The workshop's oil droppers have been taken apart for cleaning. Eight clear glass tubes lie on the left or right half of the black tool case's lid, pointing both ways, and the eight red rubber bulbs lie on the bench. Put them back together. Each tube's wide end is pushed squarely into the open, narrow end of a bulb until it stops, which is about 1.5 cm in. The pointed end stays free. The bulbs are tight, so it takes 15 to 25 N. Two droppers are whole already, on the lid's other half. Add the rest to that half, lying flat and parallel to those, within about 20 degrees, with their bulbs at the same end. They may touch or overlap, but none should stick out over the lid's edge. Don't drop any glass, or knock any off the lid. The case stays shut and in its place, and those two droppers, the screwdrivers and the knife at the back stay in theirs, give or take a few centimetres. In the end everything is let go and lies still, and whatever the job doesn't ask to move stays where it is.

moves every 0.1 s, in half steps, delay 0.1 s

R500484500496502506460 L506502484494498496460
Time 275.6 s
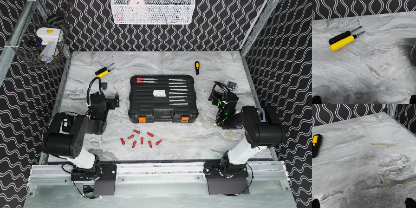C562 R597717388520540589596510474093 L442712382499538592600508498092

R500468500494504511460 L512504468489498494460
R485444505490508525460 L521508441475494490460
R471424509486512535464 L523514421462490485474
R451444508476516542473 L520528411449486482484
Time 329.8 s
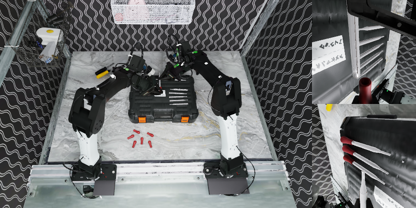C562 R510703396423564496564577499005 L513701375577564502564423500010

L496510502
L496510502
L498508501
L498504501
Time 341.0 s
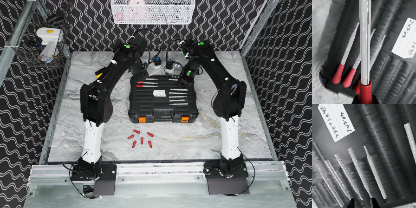C562 R538702385479597492540516590017 L490698394521596518537509408010

R555504543532454469500 L462538419471554542491
R555506543531454468500 L460538419469554543491
R553506543528458471500 L461544421469546537491
R553506542527462472500 L462550419466540531491
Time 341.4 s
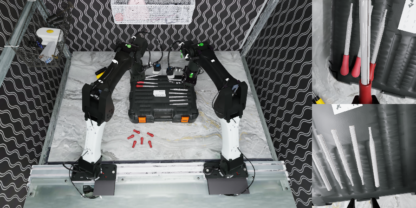C562 R544703384492599494519508598017 L485699394508598519515518403010

R540502548526476481500 L472560416465528523491
R528498551525486488500 L482568415464518517491
R519496555525494493500 L491552420466512512491
R514496558524498495500 L496532425468508508491
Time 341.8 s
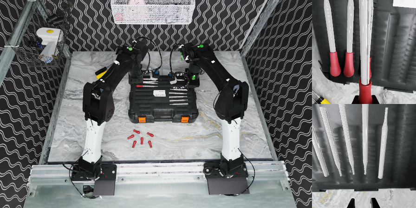C562 R548703382500600494506506600017 L482706393501599516502516401010

R513496556524500495500 L498518426470506507491
R513496556525502497500 L497520422468506508491
R509496553522502499500 L496528420468506508491
R504496542518502500500 L498538419468506506491
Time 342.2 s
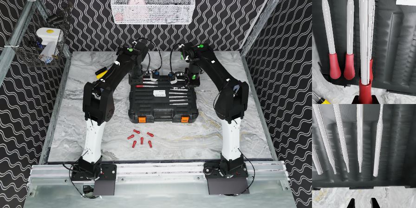C562 R549703384502600498504502600017 L482707393501599517501517401010

R502496532513502500500 L495540427469504505491
R499496522510502502500 L498534435473504504491
R497498512 L500528443475504503491
R497498504 L499528445475504503491
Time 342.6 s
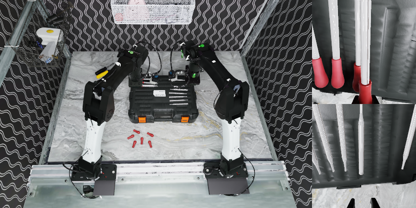C562 R550703389503600505505495600017 L481711392499599514501514401010

L498526448475504503491
L499528450473504504491
L499528445471504505491
L498530448469504505491
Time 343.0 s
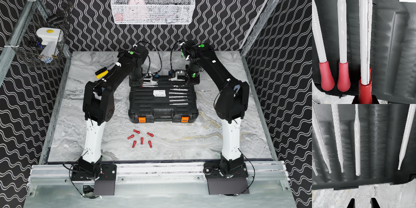C562 R549703389502600506505494600017 L482711394500599516500516401010

L498526454471504505491
L498522453471502505491
L494522450471502505491
L492524446469502505491
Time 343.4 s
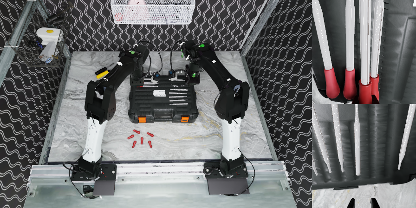C562 R549703389502600506505494600017 L483713396501599517500517401010

R500502496 L491524443469502505491
R501502497 L492524440469502505491
R500504496 L490524436468502506491
R501504497 L492524435468502506491
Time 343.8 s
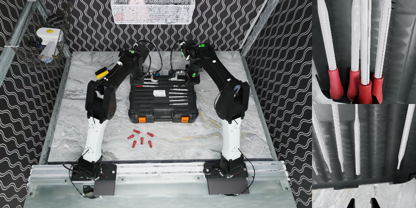C562 R549703389502600506505494600017 L482713397501599517500517401010

R501504497 L493524437469502505491
R501504497 L492522435469502505491
R501504497 L493520437469502505491
R501504497 L492520440471502505491
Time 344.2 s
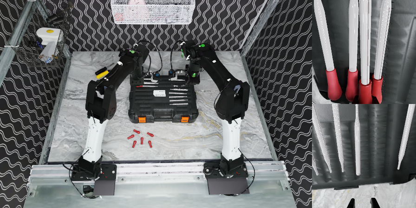C562 R549703389501600506505494600017 L482713396501599516500516401010

L491520443472502506491
L489520448475502507491
L485518454477500508491
L485518458479500508491
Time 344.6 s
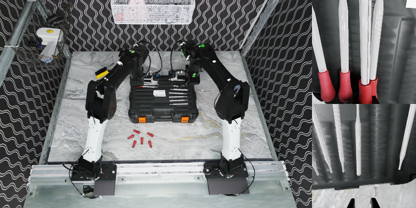C562 R549703389502600505505494600017 L483713394502599512500512401010

L486518465482500508491
L487516477488500508491
L487516477488500508491
L488516479490500507491
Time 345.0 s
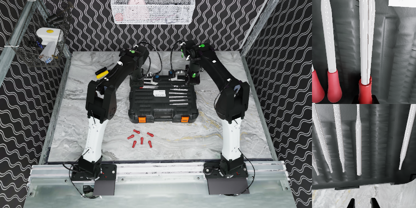C562 R549703389502600505505495600017 L482714392501600508499508400010

L490514487492500506491
L490514487494500505491
L490514489494500505491
L490514489494500505491
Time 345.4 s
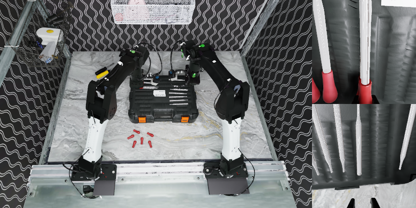C562 R549703389502600505505495600017 L482714391501600507499507400010

L490514489494500505491
L490514489494500505491
L490514489494500505491
L490514489494500505491
L490514489494500505491
L490514489494500505491
L492510493494500505491
L496504495494500505491
L496498497494500505491
L497492499495500504491
L495488503500500504491
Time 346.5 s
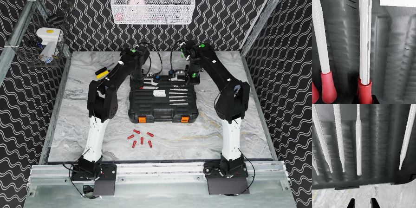C562 R549703389502600505505495600017 L482714391500600504499504400010

L494482505
L493482512505500502491
L493480519508500503491
L494478525512500501491
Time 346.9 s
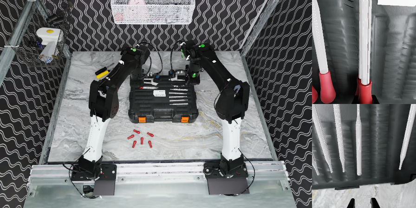C562 R549703389502600505505495600017 L482713390499600502499502400010

L496478524512500501491
L494478529513500500491
L493478537516500501491
L493478537518500500491
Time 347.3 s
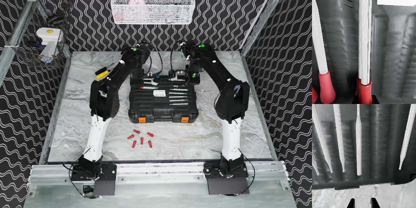C562 R549703389502600505505495600017 L482713390498600501498501400010

L494478538520498500491
L493476537520498500491
L493476537520498500491
L493478537520498500491
L493478537520498500491
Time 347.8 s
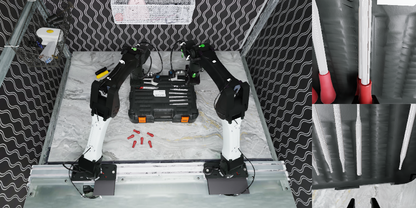C562 R549703389502600505505495600017 L482713390498600501498501400010

L495478536519498498491
L496478533517498499491
L494478529515498499491
L495480522513498499491
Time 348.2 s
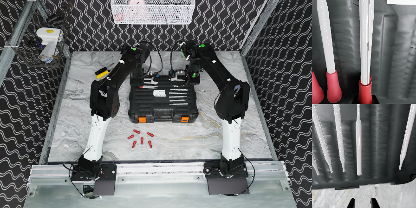C562 R549703389502600505505495600017 L482713393498600504498504400010

L498482510508500498491
L506484499
L512484492
L513486490
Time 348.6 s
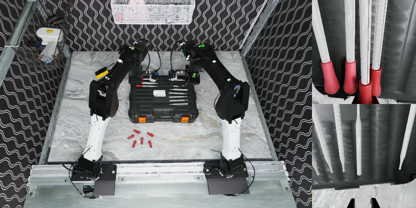C562 R549703389502600505505495600017 L480712396497600509500509400010

L513490490
L509494491
L508500489
L507502490
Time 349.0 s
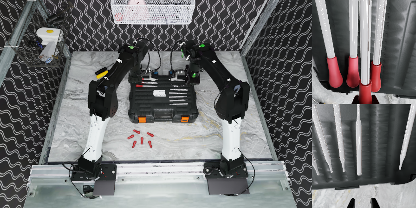C562 R549703389502600505505495600017 L480711396497599510499510401010

L506502493
L504502494
L501502497
hold
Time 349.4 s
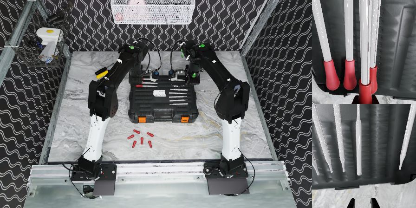C562 R549703389502600505505495600017 L481711396499600509499509400010

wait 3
L499500489498500501491
L499502478496500502491
L500500480
L503496483497500499491
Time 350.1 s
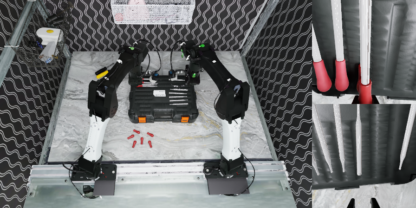C562 R549703389502600505505495600017 L480711393498600507499507400010

L503494488
L501498484497498499491
L503498483
L505498491
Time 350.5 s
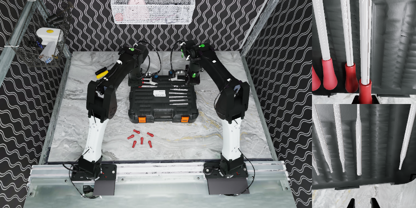C562 R549703389502600505505495600017 L480711390498600505498505400010

L504500489499498498491
L503498492
L504500494
L504498498
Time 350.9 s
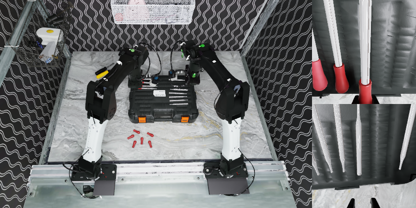C562 R549703389502600505505495600017 L480711387497600503497503400010

L506498504
L505498506
L503498507
L503500507
L503498507
L503500505
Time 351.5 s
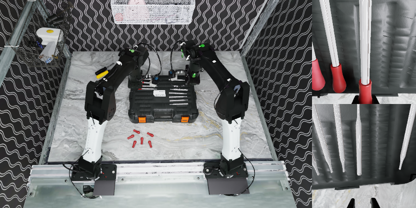C562 R549703389502600505505495600017 L480711387498600503497503400010

L502498504
hold
hold
hold
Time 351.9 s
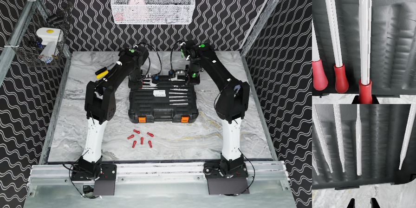C562 R549703389502600505505495600017 L481711387498600504499504400010

hold
L500506500
L500514500
L500520500
L501522502
L502514504
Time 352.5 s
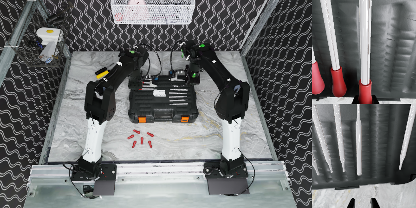C562 R549703389502600505505495600017 L481713387498600504499504400010

L503512505
L501512506
L501514506
L499516507
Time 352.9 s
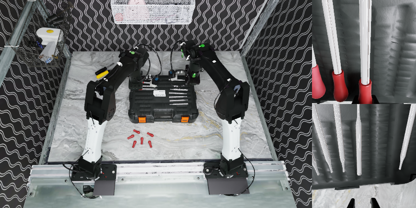C562 R549703389502600505505495600017 L481713388499600505499505400010

L499518507
L497518508
L499518507
L499518507
L501518506
L499518507
L499518507
L501518506
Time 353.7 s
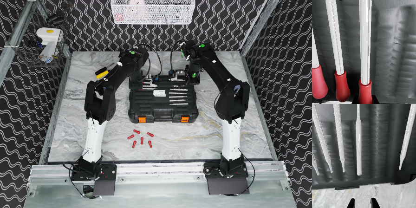C562 R549703389502600505505495600017 L481713388499600506499506400010

L499518503
L498512501
L498504501
hold
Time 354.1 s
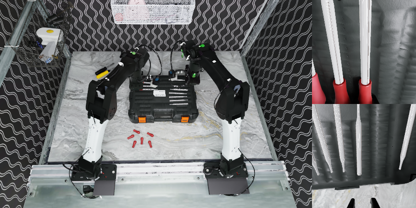C562 R549703389502600505505495600017 L481716389498600504499504400010

hold
L500498500498500501514
L500498500498500501508
L499496498498500501505
L497498493
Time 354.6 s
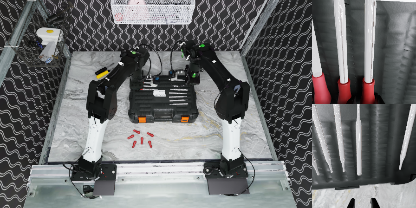C562 R549703389502600505505495600017 L482715390499600505498505400020

L495482489
L494464487
L492450484498492501500
L492442477498486501500
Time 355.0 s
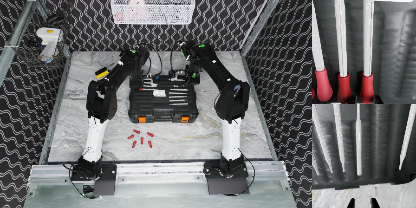C562 R549703389502600505505495600017 L482713389499600505498505400018

L493448461497472499500
L494448450499458498500
L496452440503448496511
L498458435505442496511
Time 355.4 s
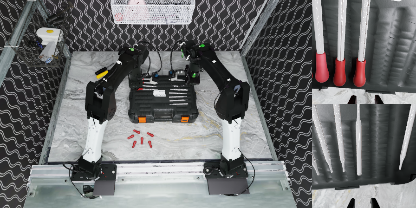C562 R549703389502600505505495600017 L480708386498600503511503401020

L505468440507440497506
L508476450509438496500
L507482459511436495500
L504484461511436495500
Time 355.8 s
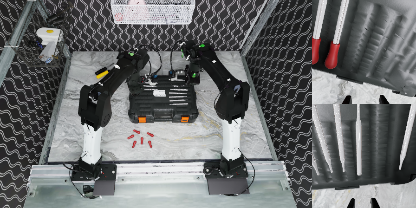C562 R549703389502600505505495600017 L480706376498600502536503407027

R488502499 L503482463513436494500
R476504500 L504482465513436494500
R455508499 L502482466514436496500
R436510501 L502484466514436496500
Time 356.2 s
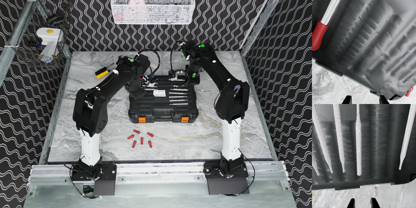C562 R549703389502600505505495600017 L481706369499600503561503421027

R428512498 L500486467512436497500
R435512497 L500488467512436497500
R454510497 L499488470513436494500
R467506500 L498488468514436496500
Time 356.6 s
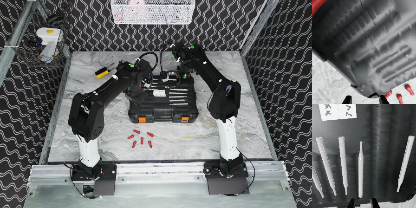C562 R539705389501600506504494600017 L482706363500600504579503438027

R482504500 L496486469514436496500
R489504501 L497486470514436496500
R495504498 L495490469512434497500
R494502501 L493492470512434497500
